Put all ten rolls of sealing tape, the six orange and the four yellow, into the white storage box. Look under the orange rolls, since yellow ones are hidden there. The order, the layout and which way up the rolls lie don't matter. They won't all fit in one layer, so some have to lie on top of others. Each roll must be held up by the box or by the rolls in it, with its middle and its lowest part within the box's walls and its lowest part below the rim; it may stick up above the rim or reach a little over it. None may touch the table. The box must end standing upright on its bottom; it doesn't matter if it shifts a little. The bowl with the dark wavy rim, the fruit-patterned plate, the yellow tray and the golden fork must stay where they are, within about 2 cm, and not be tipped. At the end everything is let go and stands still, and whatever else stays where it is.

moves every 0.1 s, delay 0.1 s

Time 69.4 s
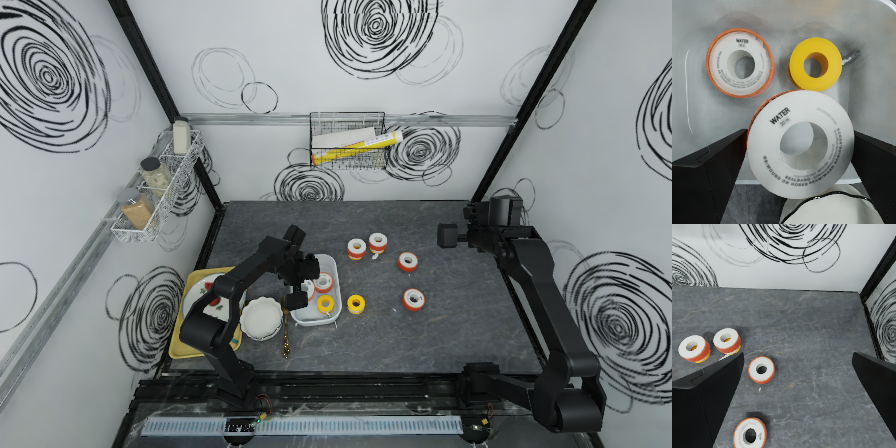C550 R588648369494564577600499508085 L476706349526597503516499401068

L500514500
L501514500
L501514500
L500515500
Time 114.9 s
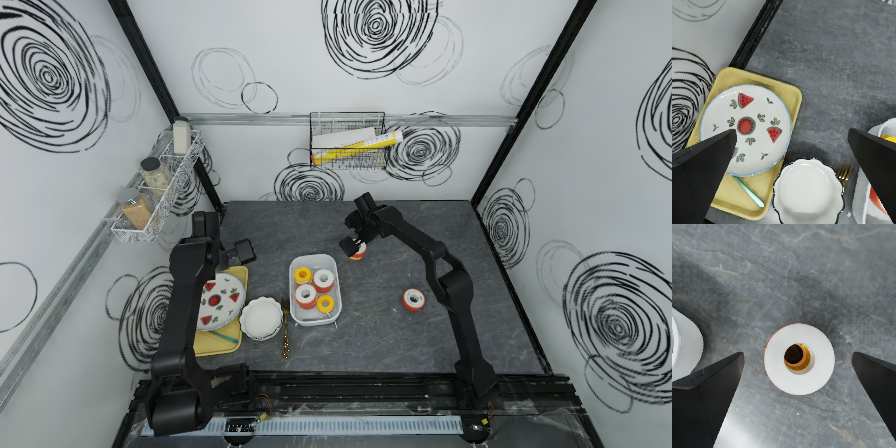C550 R521703398471590533574500567084 L423667350477585548590500543085

hold
hold
hold
hold
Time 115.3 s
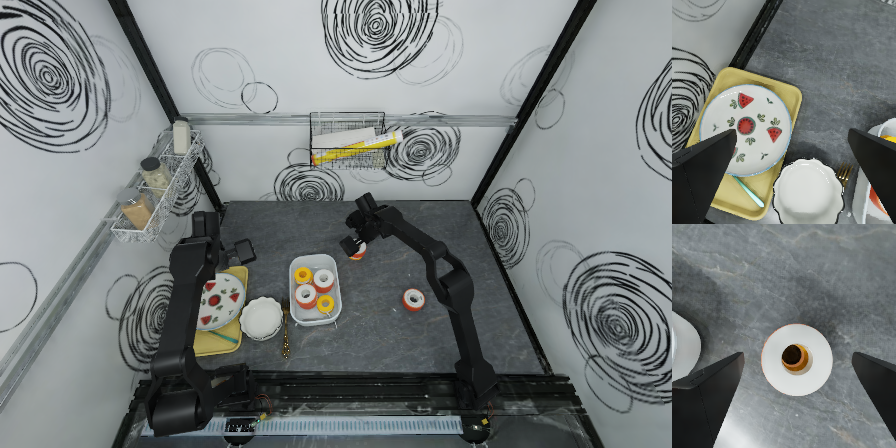C550 R520703397471590532574500567084 L423667350477585548590500543085

R501504501
R501509501
R500512500
R500513500
R500513500
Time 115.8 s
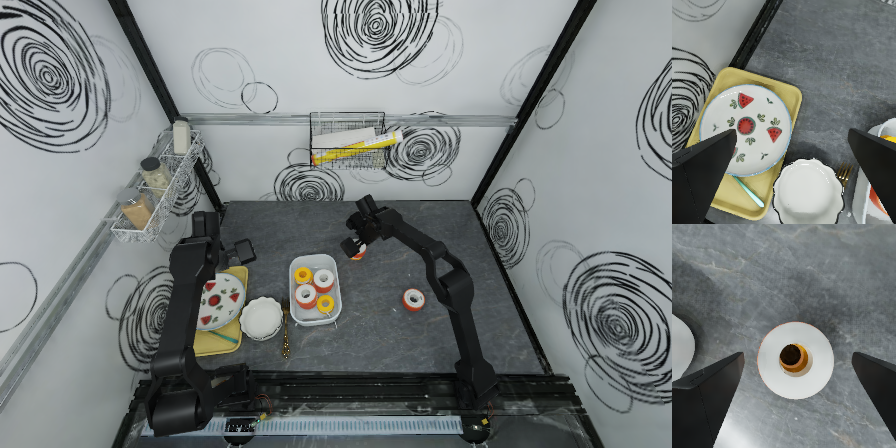C550 R521706398471590533574500567084 L423667350477585548590500543085

R500512500
R499512500
R500512501
R500509500499500499471
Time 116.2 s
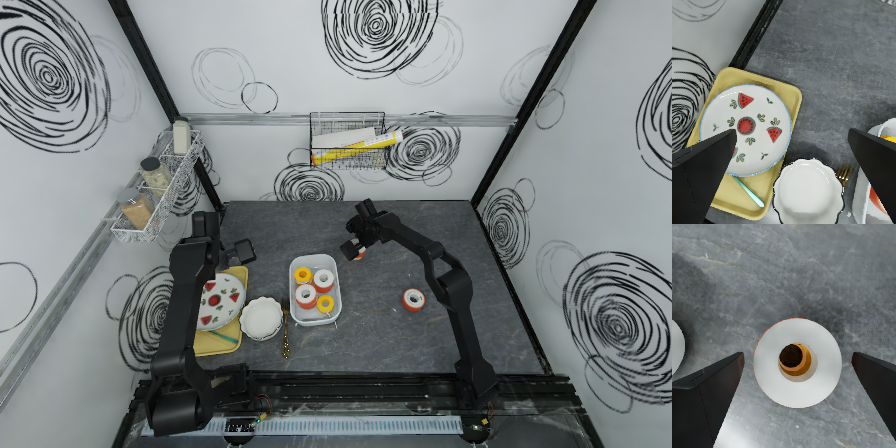C550 R521710398471590533574500567085 L423667350477585548590500543085

R500505500499500499471
R500501500500500500484
R500500500500500500490
R500501499500500500490
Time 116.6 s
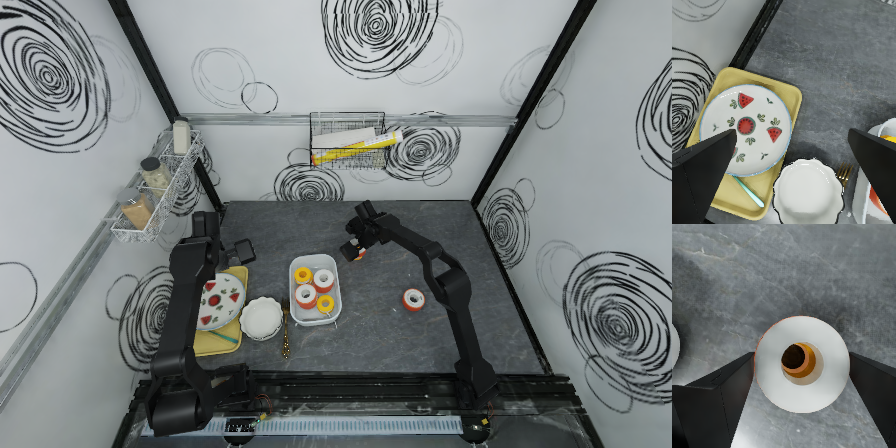C550 R521711398471590532574500567067 L423667350477585548590500543085

R500501500500500500490
R500493499
R500484499
R489467492501497500490
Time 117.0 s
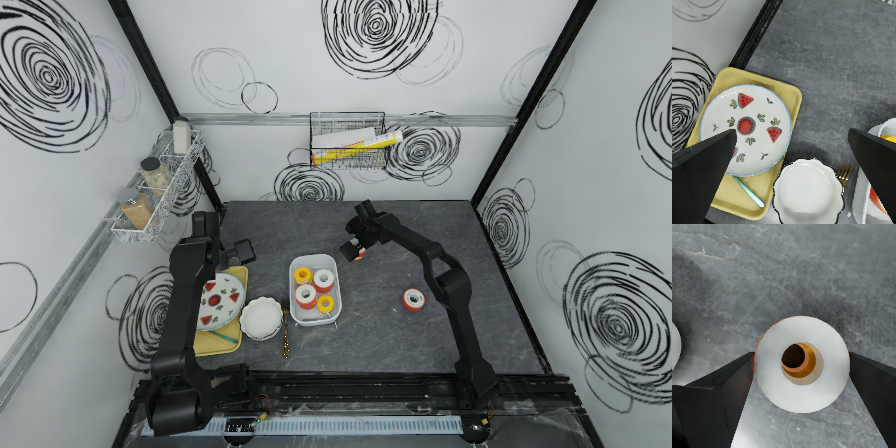C550 R521709397471590532574500567067 L423667350477585548590500543085

R478453485502494501490
R483468488501495501490
R495489496
R502502501
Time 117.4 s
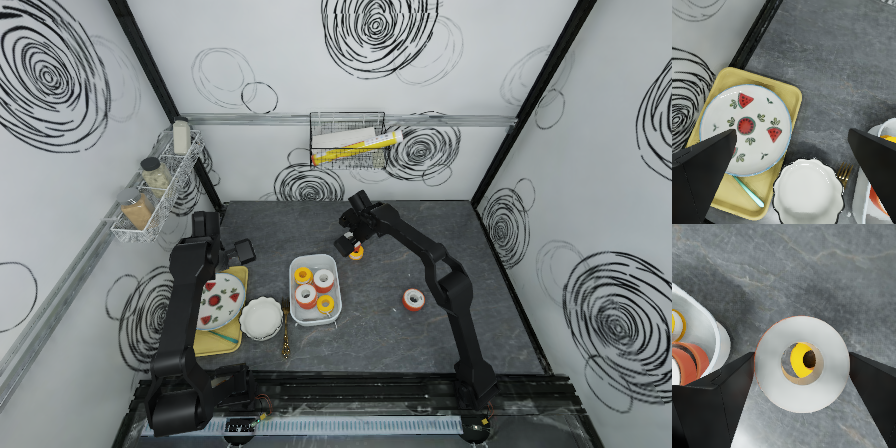C550 R515697394468589531570500571067 L423667350477585548590500543085

hold
hold
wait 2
R486500495500497500490
R453499480502488502490
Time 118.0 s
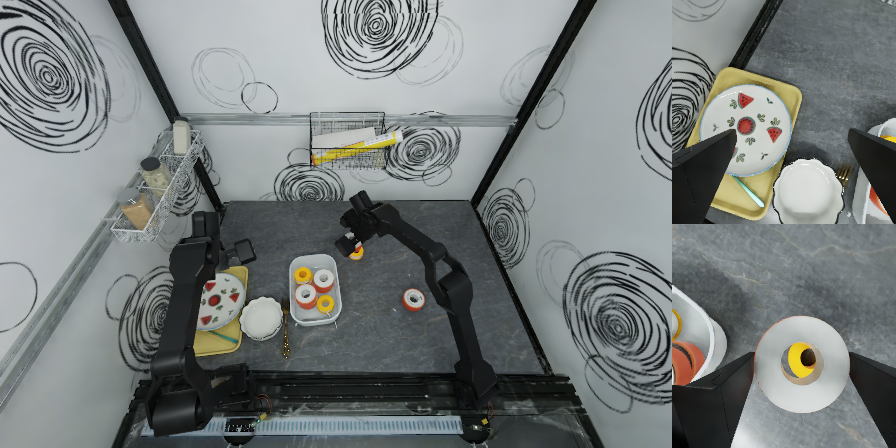C550 R514697394468590531570500572067 L423667350477585548590500543085

R417499458503478503490
R400499441503473504490
R409499437503475504490
R440500452502483503490
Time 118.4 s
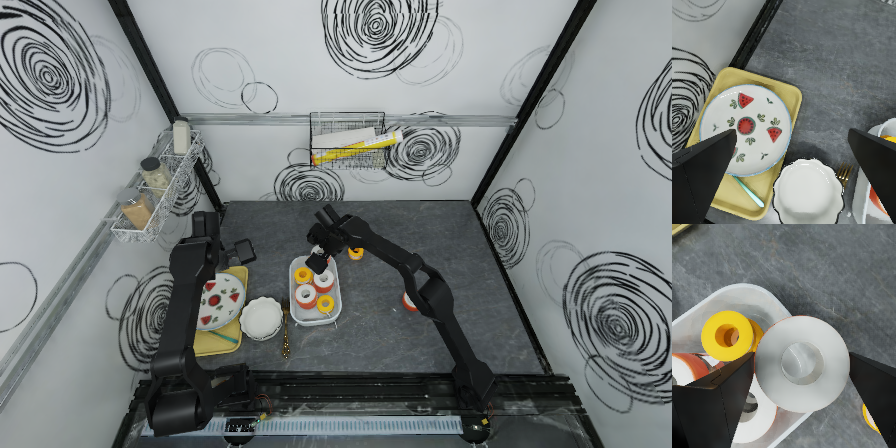C550 R479697372455587521542500591067 L423667350477585548590500543085

R476501479501493501490
R496500498
R501500502
hold
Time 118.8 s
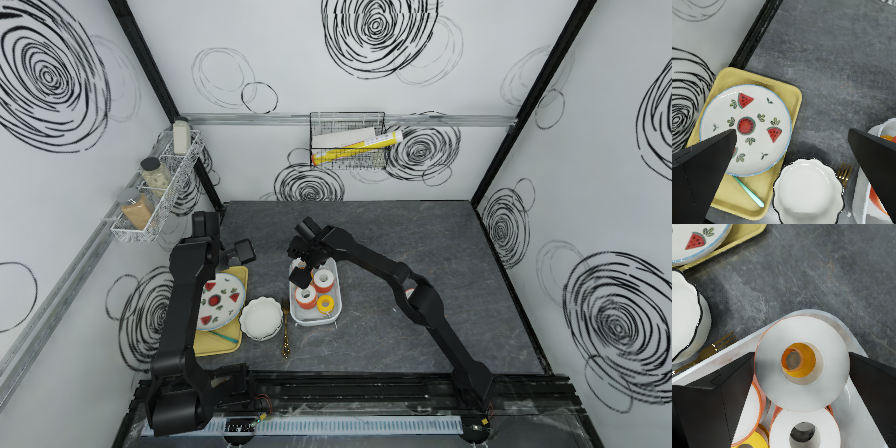C550 R474697367453586520537499593067 L423667350477585548590500543085

hold
hold
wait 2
R498504500499500499490
R496508499498500497490
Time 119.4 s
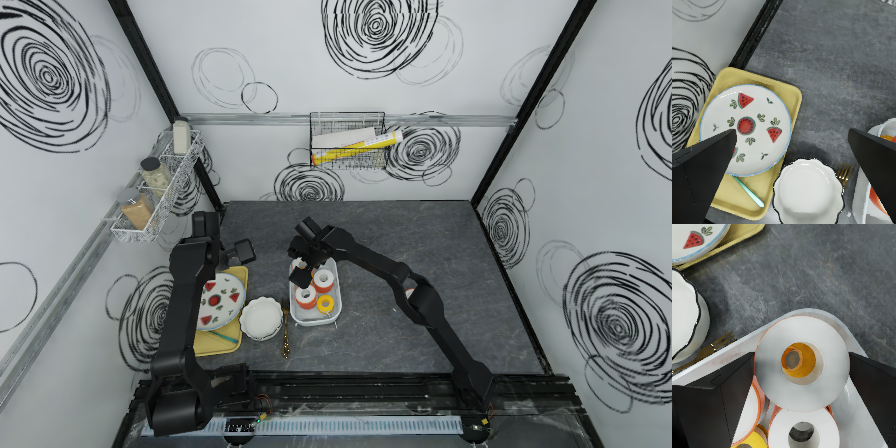C550 R473698367453586519537499593067 L423667350477585548590500543085

R497511499498500497490
R499512499
R500509501
R501507501
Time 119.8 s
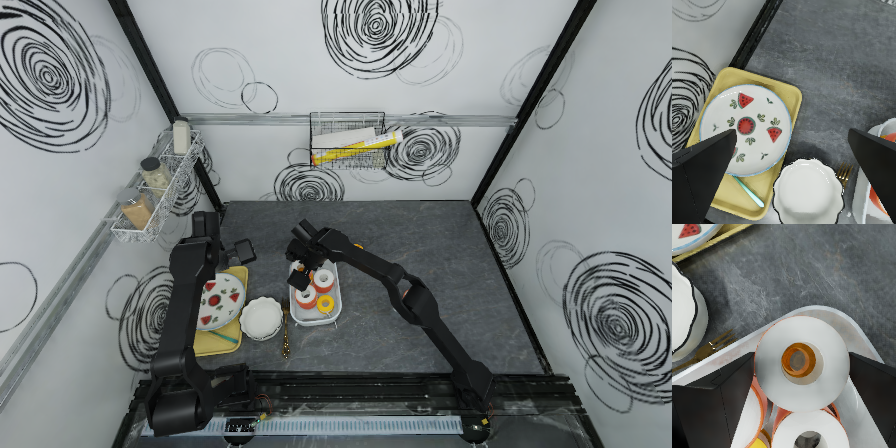C550 R472702367455588518536500593067 L423667350477585548590500543085

R501503500500500500514
R500501500500500500513
R500500500500500500510
hold
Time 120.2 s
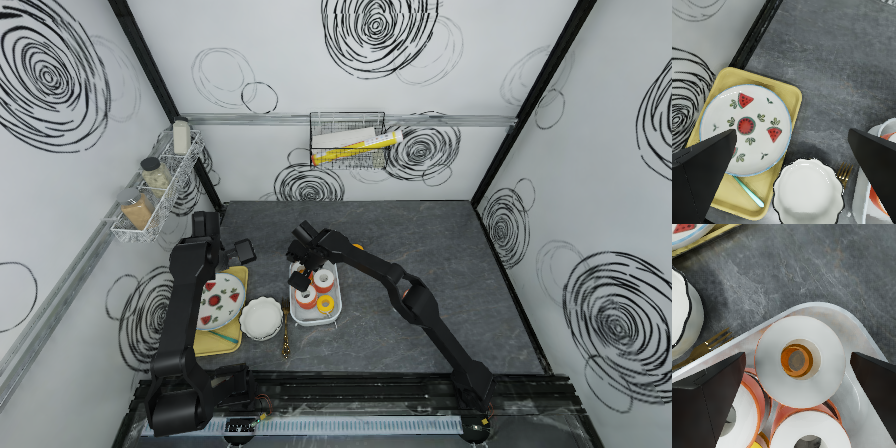C550 R473703367455588518537500593080 L423667350477585548590500543085

hold
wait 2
R500492500
R500484500
R505470501501502503500
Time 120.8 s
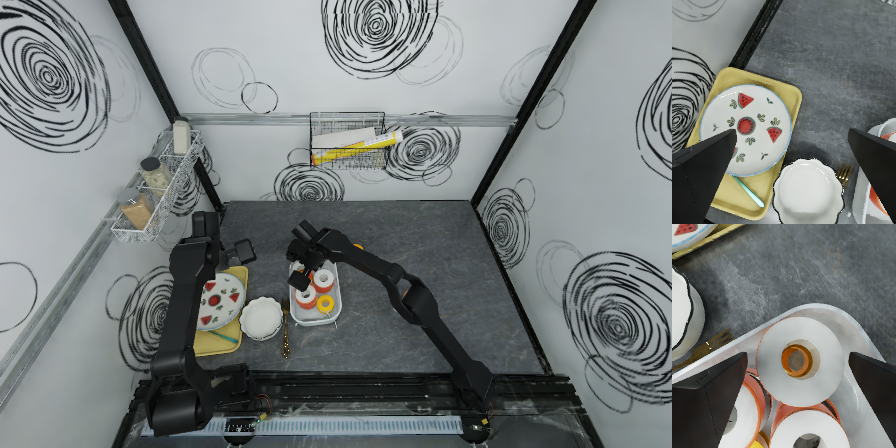C550 R473700367456588518537500593079 L423667350477585548590500543085

R508461503502504505500
R514456507503510505494
R517456509502514505494
R512475506501509503500
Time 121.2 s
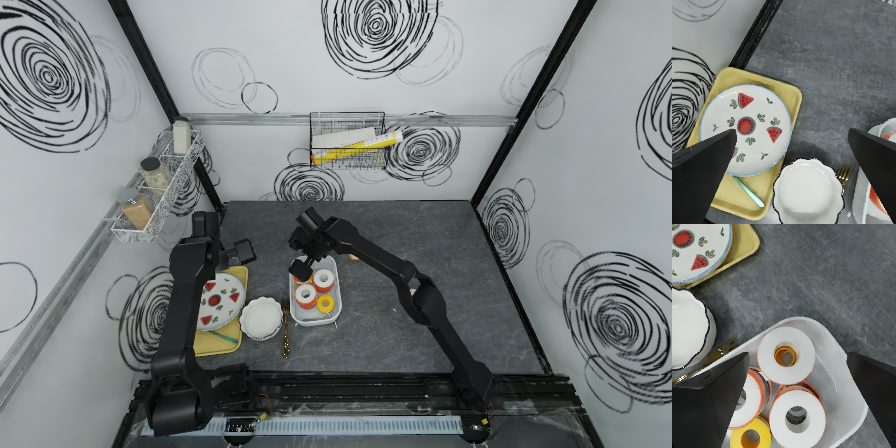C550 R477683369453584526547499588070 L423667350477585548590500543085

R505492503501503501500
hold
hold
hold
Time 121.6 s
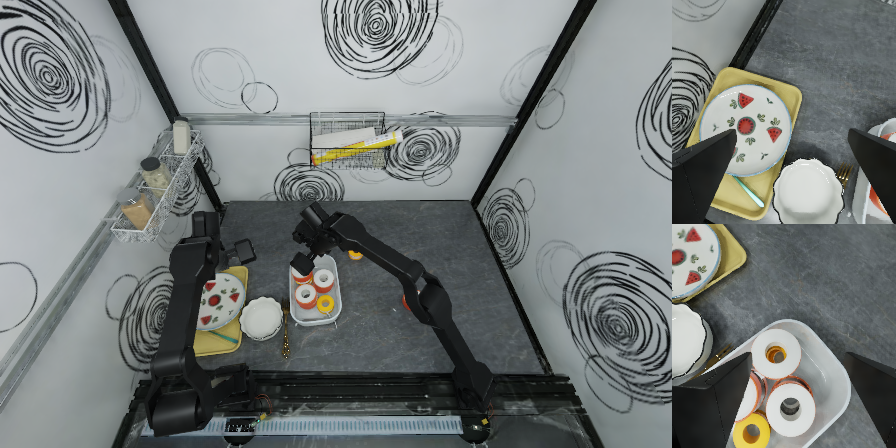C550 R478682370453584528550499587072 L423667350477585548590500543085

hold
R504503505498503500500
R514513515495512498500
R529526529492523497500
R544538540490533495500
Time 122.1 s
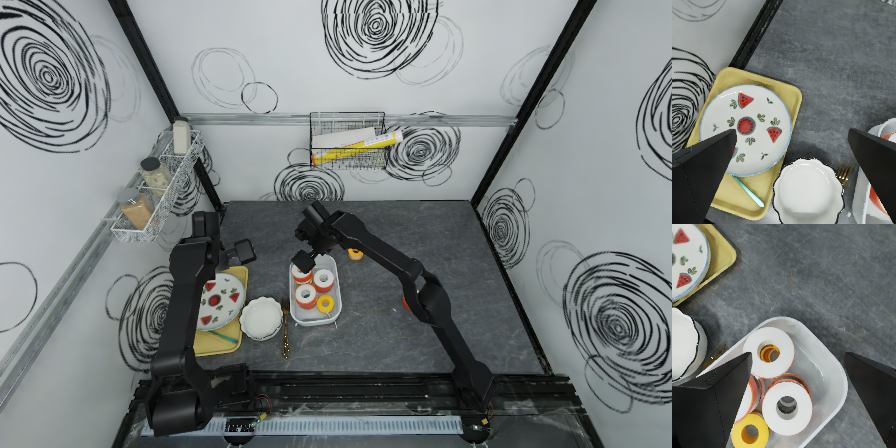C550 R483686375459586530562503578072 L423667350477585548590500543085

R555545544489539495500
R562546543489542495500
R563544537490541495500
R559538529492537495500
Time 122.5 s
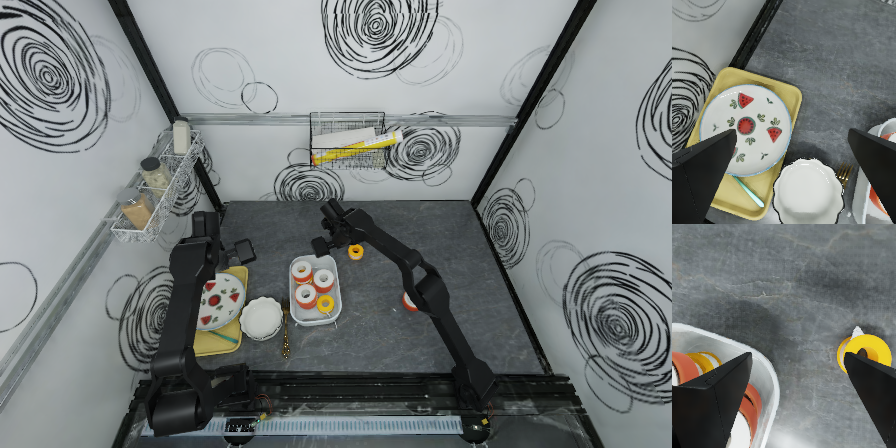C550 R507704393484593533595504532072 L423667350477585548590500543085

R547529521495529497500
R529518512498518498500
R511507504499507499500
R502502500
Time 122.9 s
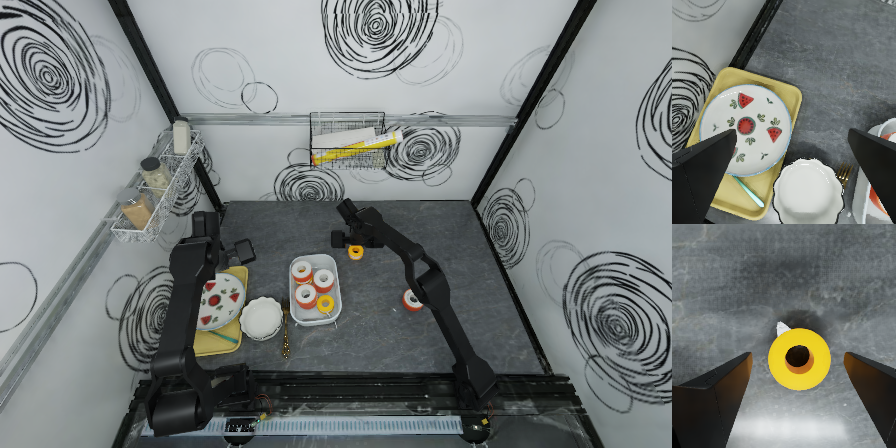C550 R520711399498595532600501504072 L423667350477585548590500543085

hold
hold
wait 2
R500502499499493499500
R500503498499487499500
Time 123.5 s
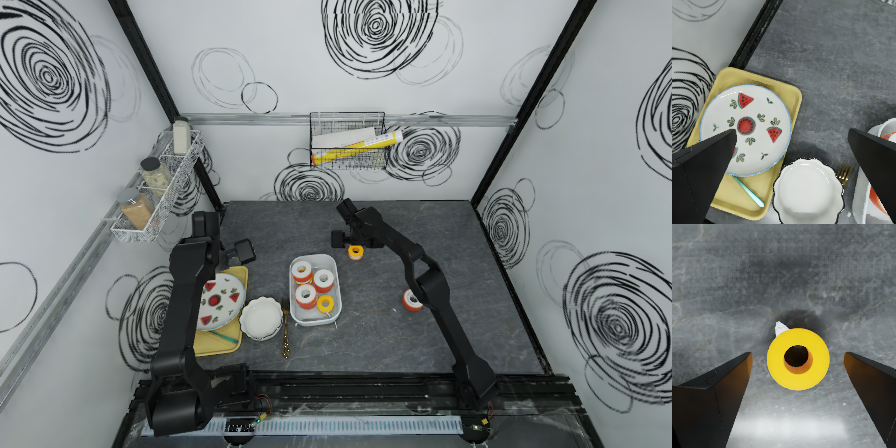C550 R520712398497595531600501506072 L423667350477585548590500543086

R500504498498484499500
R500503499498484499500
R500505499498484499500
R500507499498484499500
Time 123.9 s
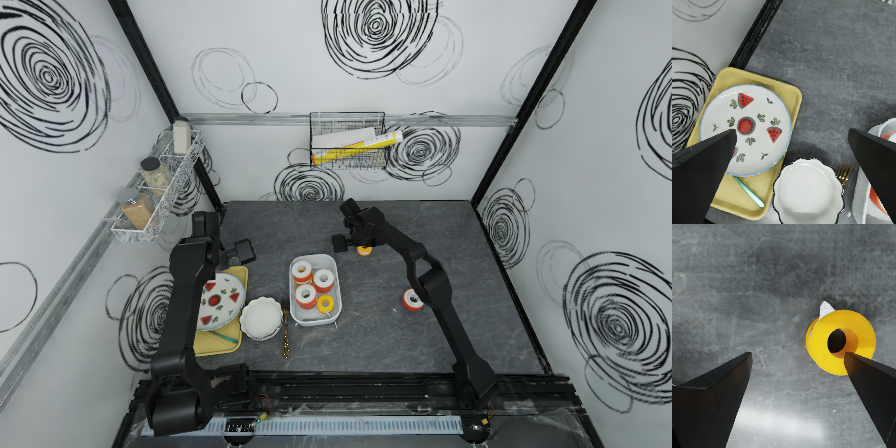C550 R520713398491596527596500529072 L423667350477585548590500543086

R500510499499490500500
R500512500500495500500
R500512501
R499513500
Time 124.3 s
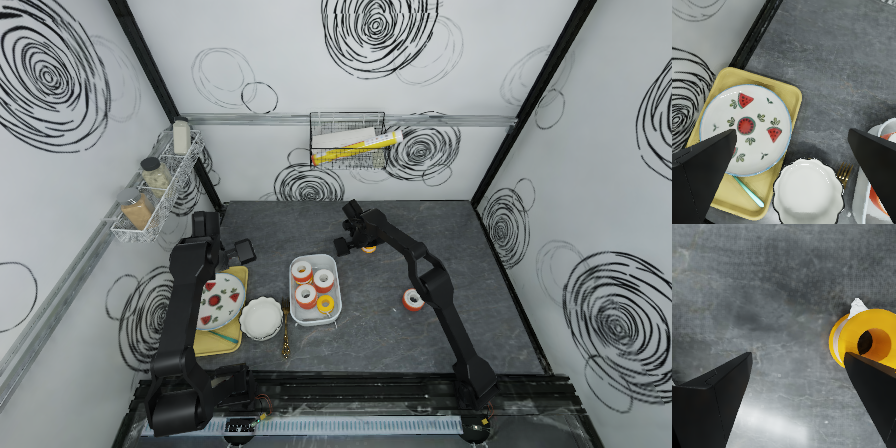C550 R520715398488596527593501538072 L423667350477585548590500543086

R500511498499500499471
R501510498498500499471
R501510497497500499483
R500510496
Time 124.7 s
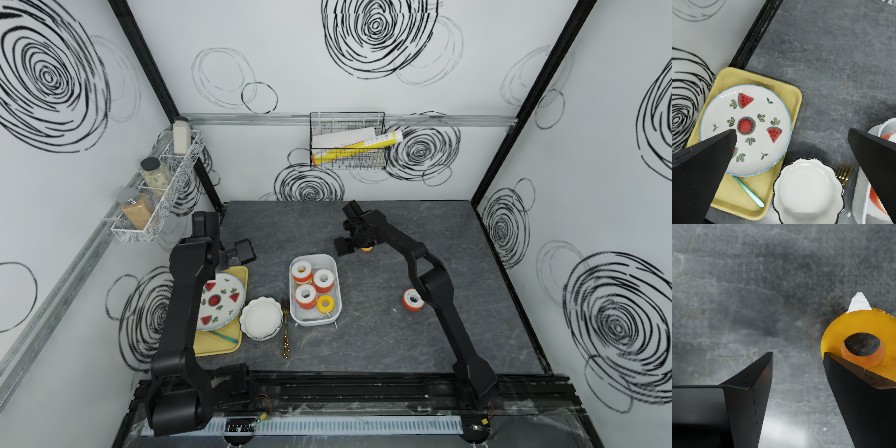C550 R520720398489596524592501538041 L423667350477585548590500543086

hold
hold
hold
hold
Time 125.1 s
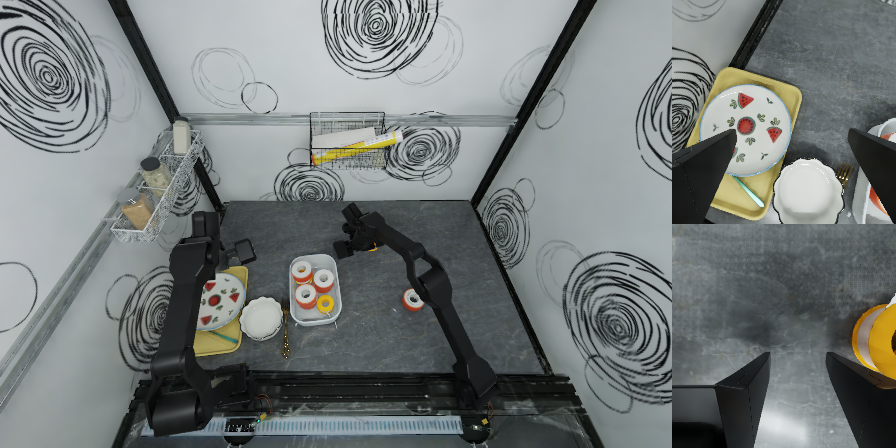C550 R520719398489596524592501538043 L423667350477585548590500543086

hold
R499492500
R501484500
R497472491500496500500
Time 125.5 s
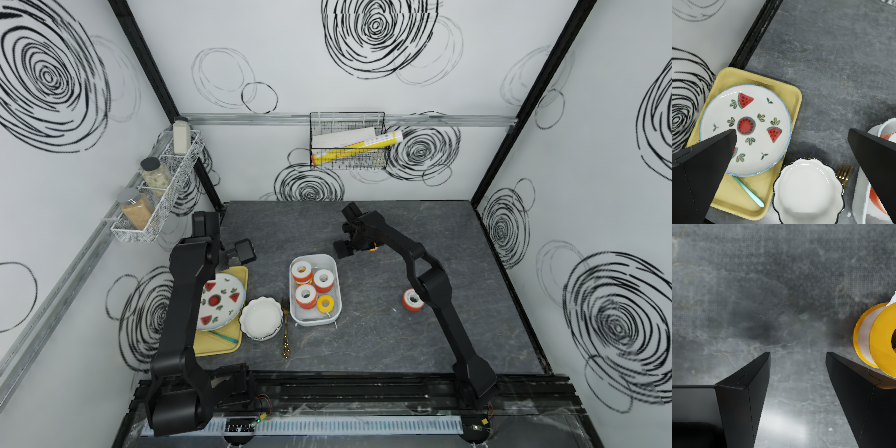C550 R520717398489596524592501538043 L423667350477585548590500543086

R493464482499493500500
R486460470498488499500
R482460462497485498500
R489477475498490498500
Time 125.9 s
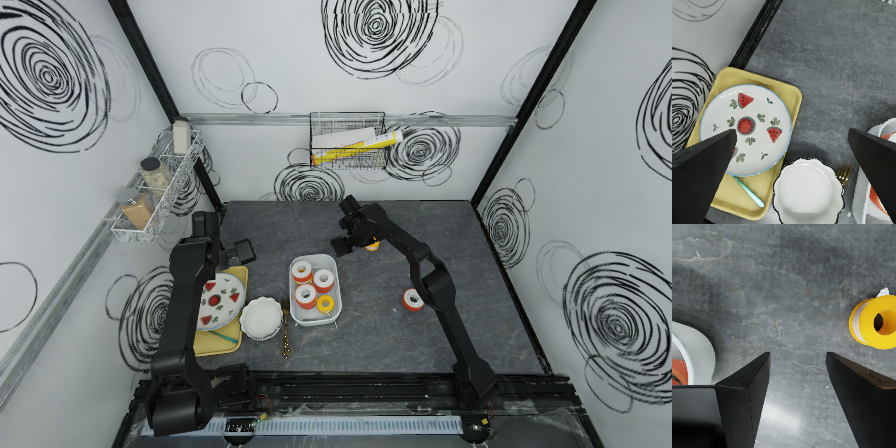C550 R516701387488597520586500551043 L423667350477585548590500543086

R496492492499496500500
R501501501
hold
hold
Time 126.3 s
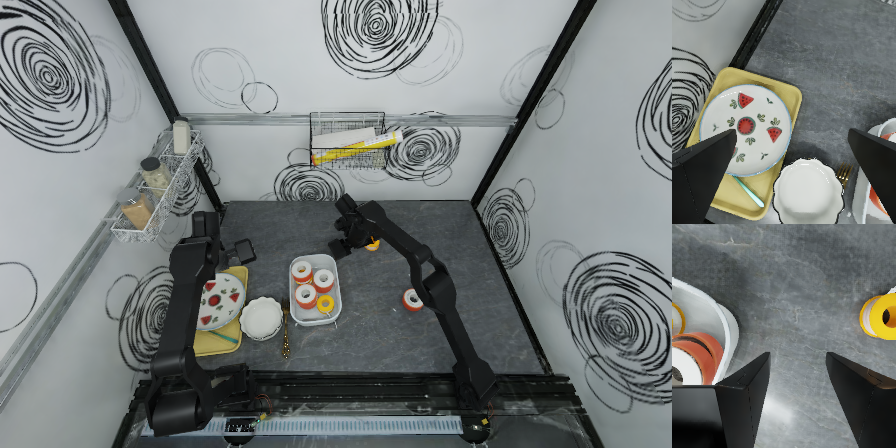C550 R515699385487597519584501554043 L423667350477585548590500543086

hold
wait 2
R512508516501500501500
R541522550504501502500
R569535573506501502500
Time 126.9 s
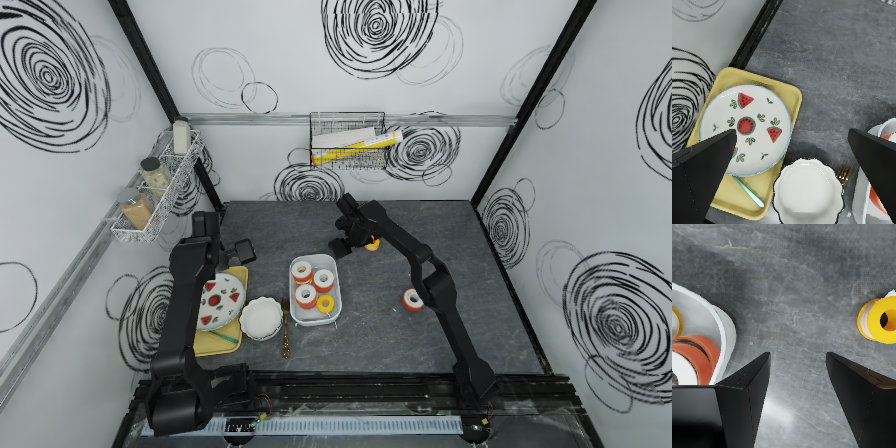C550 R520702393485597521584502554043 L423667350477585548590500543086

R566532561506500501500
R532516527
R503503505
R496499498
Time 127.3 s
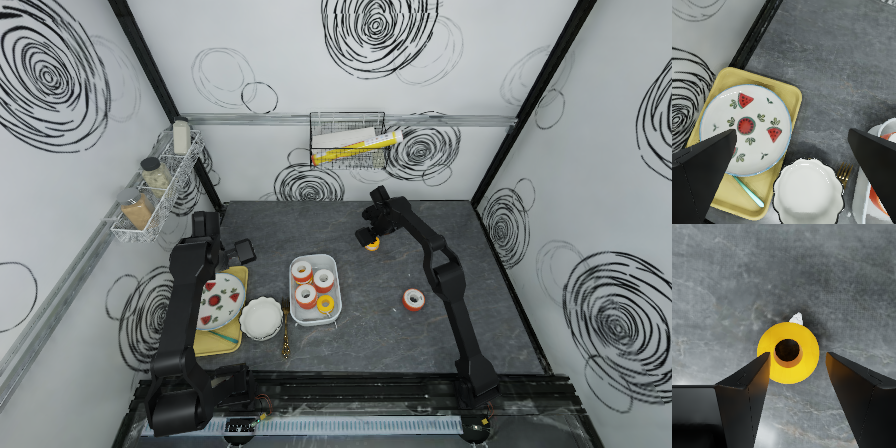C550 R537711409484595526584499554043 L423667350477585548590500543086

R499500499
hold
hold
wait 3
R500502500500500500530
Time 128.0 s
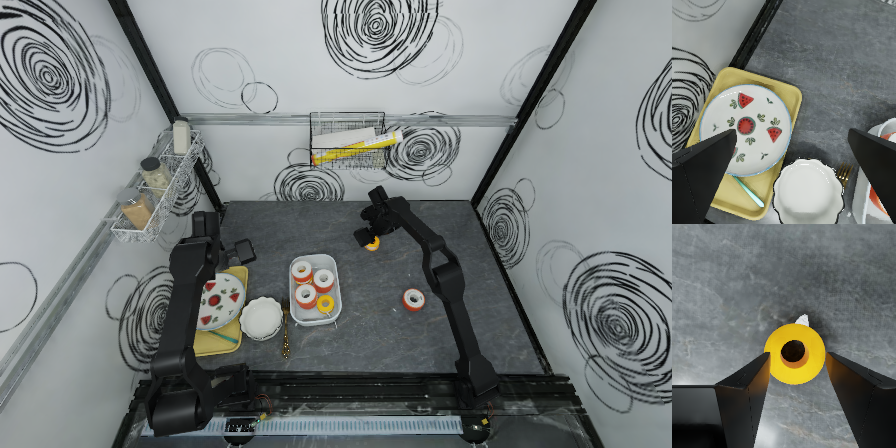C550 R537711409484595526584500554043 L423667350477585548590500543086

R501503500500500500530
R499507500500500500518
R499510500
R499513501
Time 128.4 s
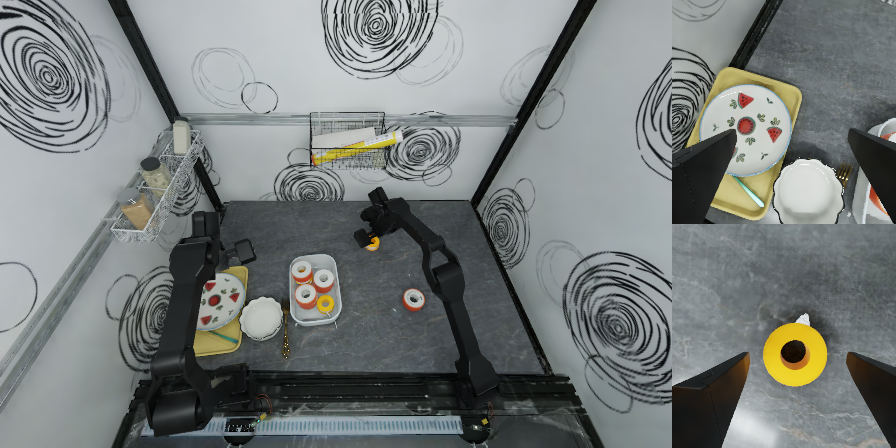C550 R537713409484595526584500554074 L423667350477585548590500543086

R500514500
R500513500
R500512500
R499506501500500500470
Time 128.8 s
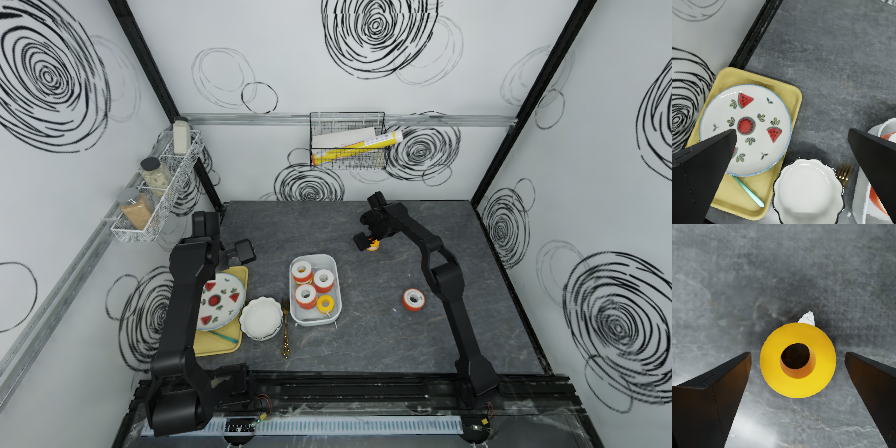C550 R537718409484595526584500554073 L423667350477585548590500543086

R500502500500500500470
R500499501500500500483
R500501500500500500490
R500500500500500500490
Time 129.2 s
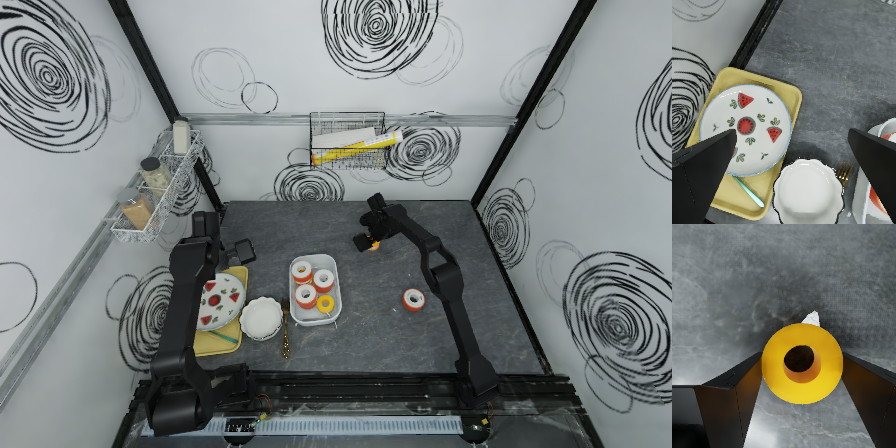C550 R536719409484595526584500554054 L423667350477585548590500543086

R500500500500500500490
R501491500
R501484500
R495474491500497500490
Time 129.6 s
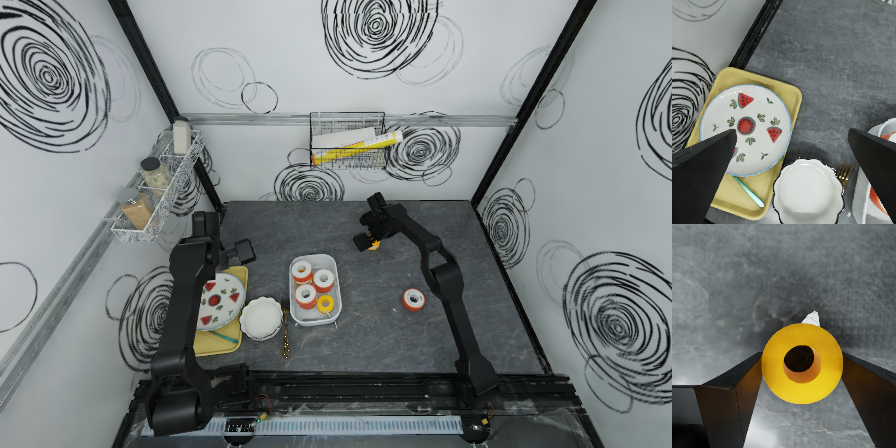C550 R537716409484595526584500554054 L423667350477585548590500543086

R489467482500495500490
R480465469500490500490
R475466461499487500490
R484480474499491499490
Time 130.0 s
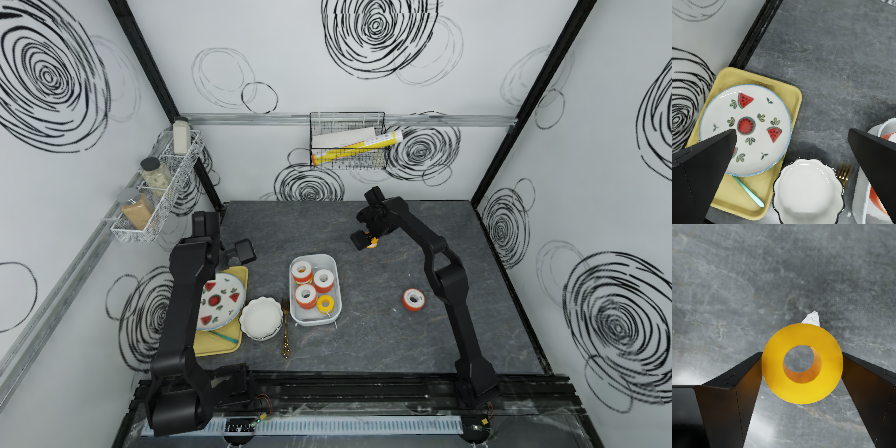C550 R530703398481595523577500563054 L423667350477585548590500543086

R495493491500497500490
R502501501
hold
hold
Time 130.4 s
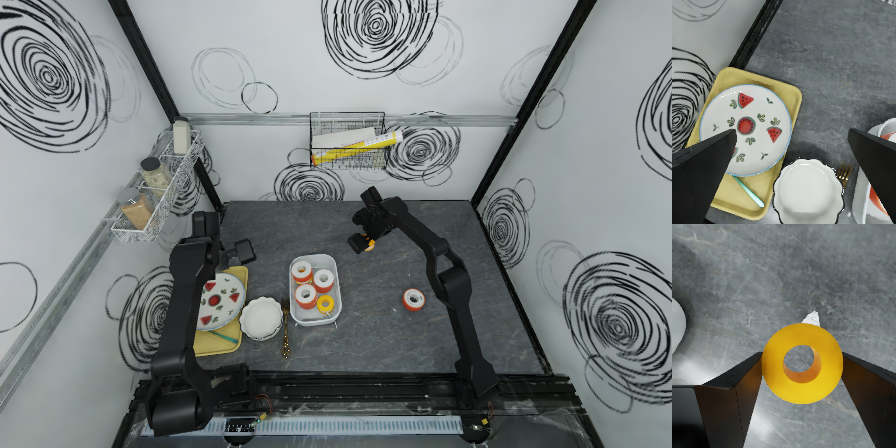C550 R529701396480595522576501565054 L423667350477585548590500543086

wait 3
R488499490500495499490
R461497463499485499490
R433495427499473499490
R422494399499464498490
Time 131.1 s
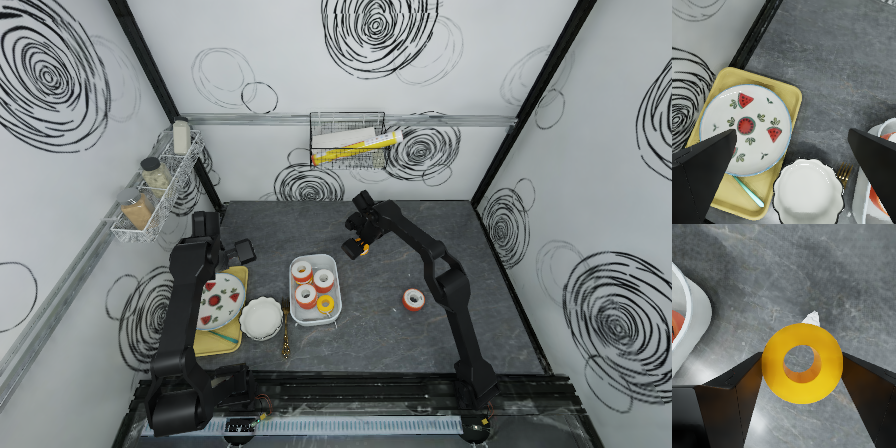C550 R515700382478596518562500578054 L423667350477585548590500543086

R432495389499462498490
R452497399499467498490
R475498433500479499490
R491500472500491500490
